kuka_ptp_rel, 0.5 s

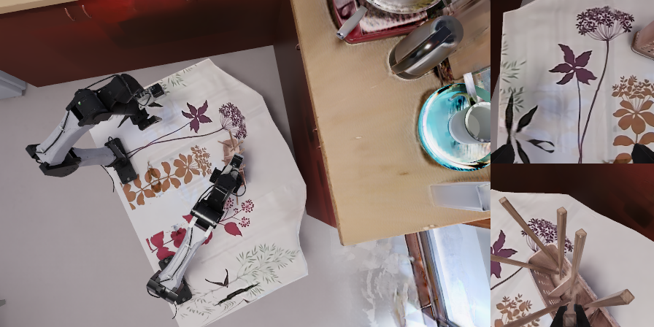R joints 34 109 106 -40 -6 0, 432 32 254, 54 50 -68, 62 -78 -9, 6. L joints 12 76 98 -84 7 11, 273 324 307, 45 -1 -89, 0 -100 1, 92. Camera 439 -45 1285, 3 6 -100, 90 -44 0

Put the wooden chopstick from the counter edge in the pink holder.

R: PTP_REL {A1 0.05, A2 -0.22, A3 -1.06, A4 0.91, A5 0.01, A6 -0.06}
R: GRIP(26.1)
